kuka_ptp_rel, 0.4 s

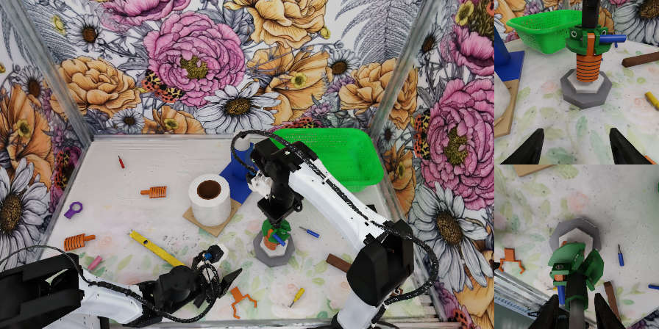R joints 33 96 94 -85 1 -8, 262 -139 186, 7 2 -100, 65 -76 3, 36. L joints -68 85 15 51 -17 -5, 179 -12 91, 61 -73 -31, -77 -64 -1, 65. Camera -145 -50 876, 65 -1 -76, -2 -100 0

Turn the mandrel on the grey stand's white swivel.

R: PTP_REL {A1 -0.12, A2 0.71, A3 -0.33, A4 -0.23, A5 0.07, A6 0.12}
R: GRIP(36.4)
L: GRIP(65.8)
